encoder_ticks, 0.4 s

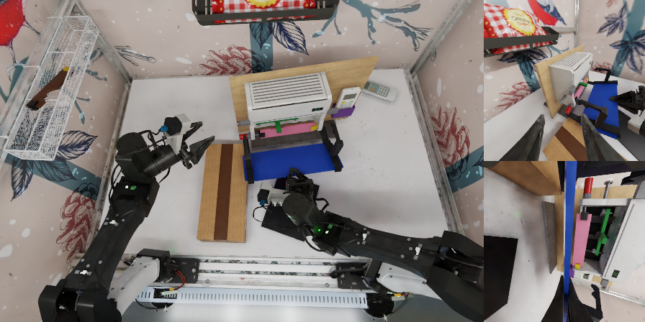R joints 59 79 28 22 47 -68, 276 -80 126, 93 14 -34, 33 5 94, 4. L joints -4 64 39 14 45 10, 331 159 266, 64 -75 -14, -77 -64 -4, 51. Camera 0 5 853, 39 8 -92, 3 -100 -8
2724,2948,2364,2297,2588,1275,4,1999,2774,2493,2206,2560,2160,51

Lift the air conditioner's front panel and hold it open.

2725,2949,2367,2289,2592,1276,0,2004,2779,2486,2186,2566,2152,52
